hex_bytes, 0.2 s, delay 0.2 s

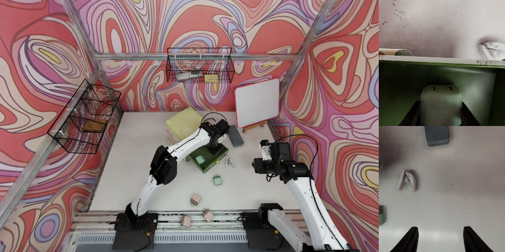R 347 716 350, -4 86 51, 100 1 5, 51. L 133 769 470, 16 96 24, 66 7 -74, 41. Camera 883, 0 77 64, 100 0 0

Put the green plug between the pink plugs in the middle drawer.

7F48237FF7E580E8277A37FB7FD84180A7FF804B3D
